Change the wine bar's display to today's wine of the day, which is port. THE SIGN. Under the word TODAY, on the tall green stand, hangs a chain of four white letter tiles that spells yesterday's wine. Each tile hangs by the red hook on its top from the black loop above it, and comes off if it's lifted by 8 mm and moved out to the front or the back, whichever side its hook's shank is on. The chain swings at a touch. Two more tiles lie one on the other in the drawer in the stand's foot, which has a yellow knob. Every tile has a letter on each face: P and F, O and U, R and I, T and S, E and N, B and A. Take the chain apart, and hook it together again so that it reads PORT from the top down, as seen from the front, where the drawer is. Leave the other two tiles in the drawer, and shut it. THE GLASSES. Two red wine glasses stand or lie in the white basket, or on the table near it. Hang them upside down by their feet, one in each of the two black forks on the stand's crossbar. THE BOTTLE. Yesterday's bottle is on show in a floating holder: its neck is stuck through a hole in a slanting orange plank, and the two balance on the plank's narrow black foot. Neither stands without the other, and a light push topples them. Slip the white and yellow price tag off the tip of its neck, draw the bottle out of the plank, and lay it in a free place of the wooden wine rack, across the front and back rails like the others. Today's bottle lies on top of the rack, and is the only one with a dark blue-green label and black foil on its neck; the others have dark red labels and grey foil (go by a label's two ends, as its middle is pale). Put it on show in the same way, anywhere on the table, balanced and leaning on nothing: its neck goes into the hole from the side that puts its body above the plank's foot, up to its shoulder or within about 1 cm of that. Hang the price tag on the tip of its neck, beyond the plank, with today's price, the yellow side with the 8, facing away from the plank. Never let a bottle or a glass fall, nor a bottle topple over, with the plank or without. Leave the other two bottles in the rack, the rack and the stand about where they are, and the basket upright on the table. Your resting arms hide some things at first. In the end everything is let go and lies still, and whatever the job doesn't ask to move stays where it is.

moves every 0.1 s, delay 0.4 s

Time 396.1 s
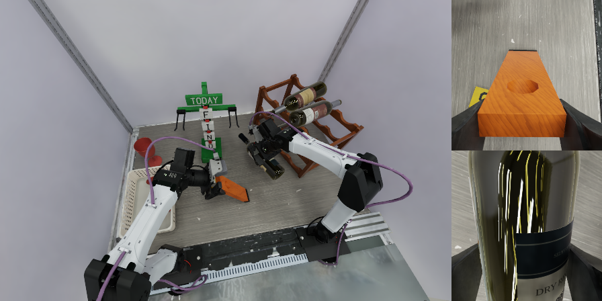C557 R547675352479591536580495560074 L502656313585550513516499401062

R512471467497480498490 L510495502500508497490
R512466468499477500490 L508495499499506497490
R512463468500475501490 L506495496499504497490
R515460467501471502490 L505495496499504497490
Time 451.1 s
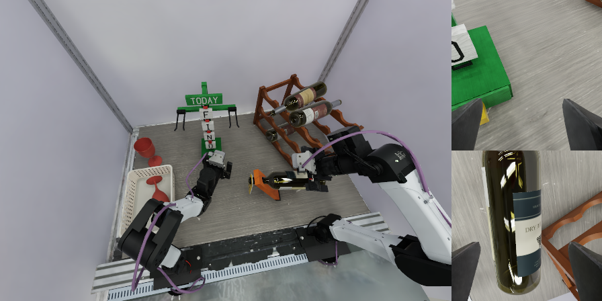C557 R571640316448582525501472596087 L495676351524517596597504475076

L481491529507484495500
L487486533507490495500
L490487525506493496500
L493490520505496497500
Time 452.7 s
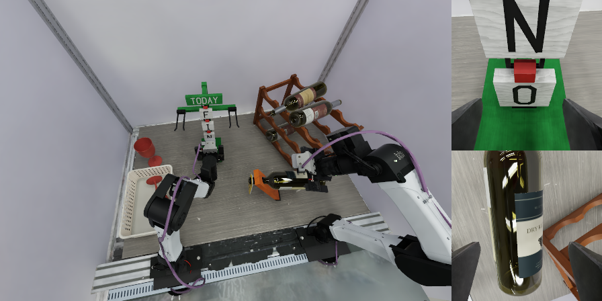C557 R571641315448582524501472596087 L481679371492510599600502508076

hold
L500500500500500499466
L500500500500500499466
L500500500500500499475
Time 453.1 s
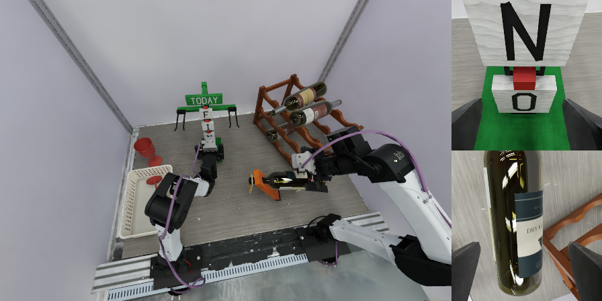C557 R571641315448582524501472596087 L481679372492510599600502508076

L500500500500500499494
L500500500500500500494
L500500500500500500494
L500500499500500500504
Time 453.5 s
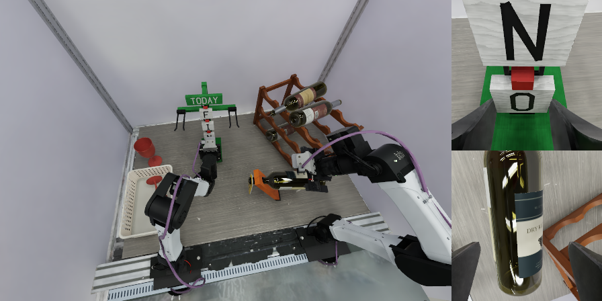C557 R571641315448582524501472596087 L481679372492510599600501507049

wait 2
L500500498
L500499498
L500499498
L500499497
L500499497
L500499497
L500499496
L500498496
L500498496
L501498496
L501498496
L501498497
L501497498
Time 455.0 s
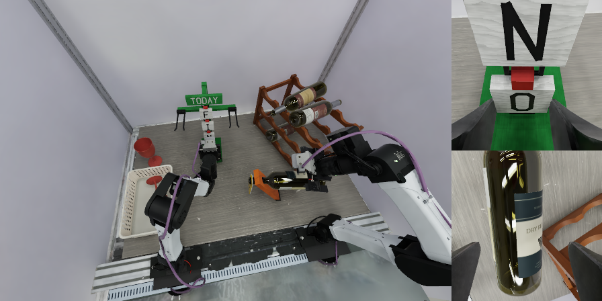C557 R571640316448582524501472596087 L481679372493510599600501507049

L501497499
L501497500
L501497499
L501497499
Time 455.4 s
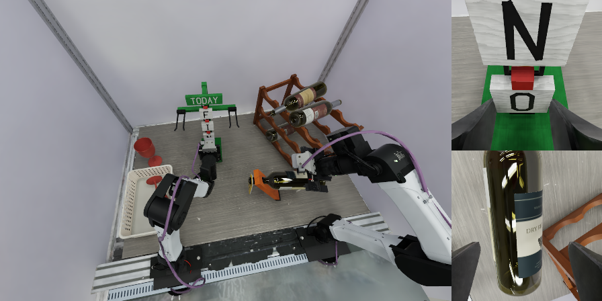C557 R571640316448582524501472596087 L481679371493510599600501507049

L501496499
L501496499
L500496499501499500490
L500496499
L500496499501499500504
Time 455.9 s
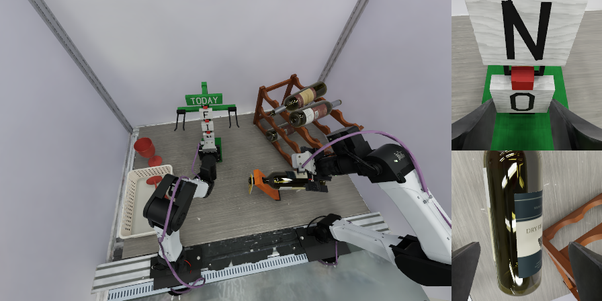C557 R571640316448582524501472596087 L481679371493511599600501507049

L500496500
L500496500
L500496500501500499490
L500497499
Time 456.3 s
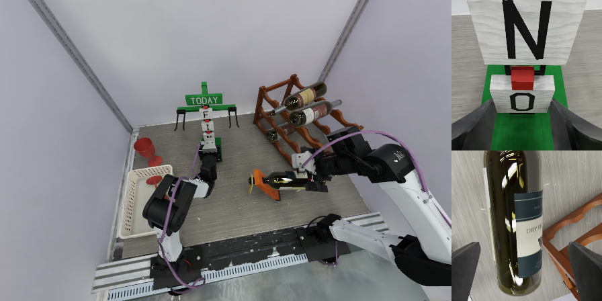C557 R571640316448582524501472596087 L481679370492511599600501508049

L501497499501500500504
L501498499
hold
L501499499500500500490
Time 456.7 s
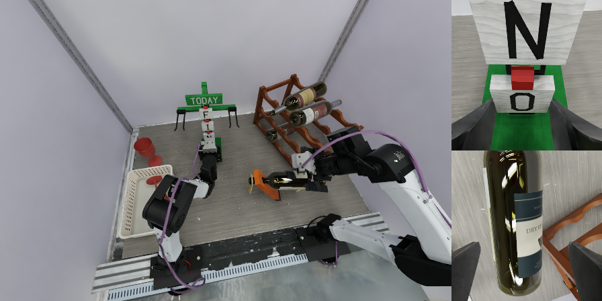C557 R571640316448582524501472596087 L481678370492510599600501508049

hold
L500498499500500500504
hold
L500500498
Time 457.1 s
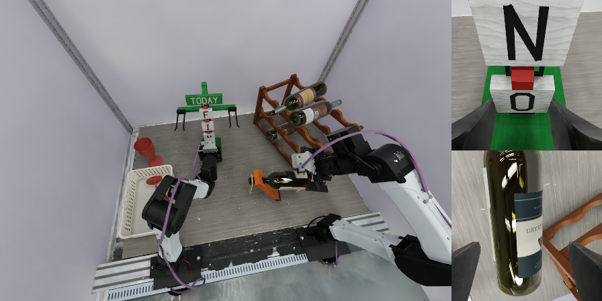C557 R571640316448582524501472596087 L481677370492510599600501508049

L500501498500500500490
L500502498
L501501500500500500504
L501499500
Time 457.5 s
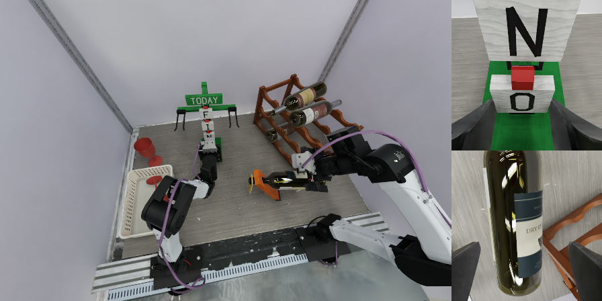C557 R571640316448582524501472596087 L481676370492510599600501508049

hold
L500499501500501500490
hold
L500499501500500500504
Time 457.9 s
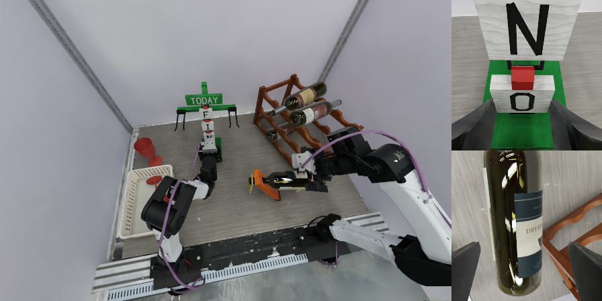C557 R571640316448582524501472596087 L481677369492510599600501508049

hold
hold
L500499501500501500490
hold
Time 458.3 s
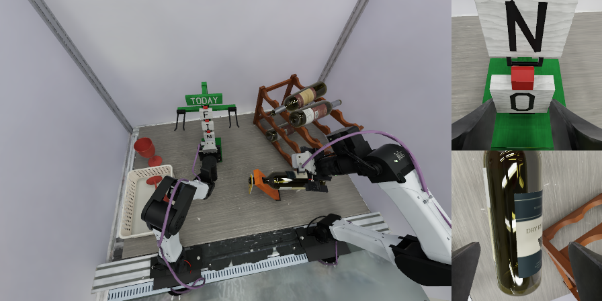C557 R571640316448582524501472596087 L481677369492510599600501508049

L500499501500500500504
L501500500
hold
L500500501500500500490
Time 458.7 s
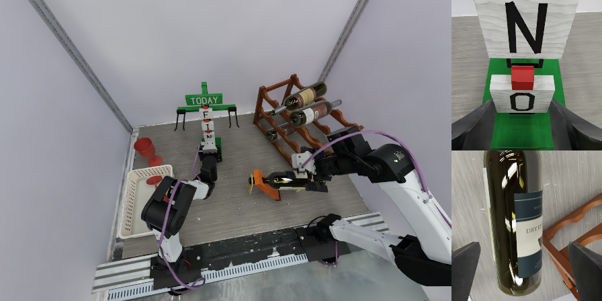C557 R571640316448582524501472596087 L481677369492510599600501508049

hold
L501503492500500500504
L501506483
L500506472499501500500
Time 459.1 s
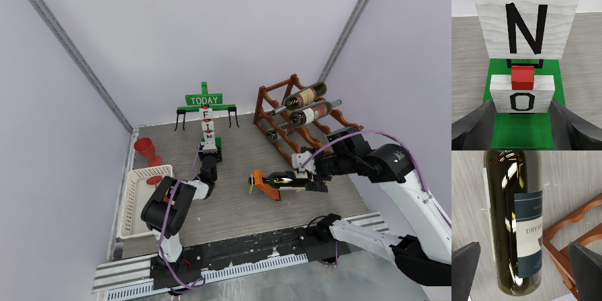C557 R571640316448582524501472596087 L481677369492510599600501508049

L500503465500501500490
L495497468497501504490
L490494473495501507504
L484500478489502512500
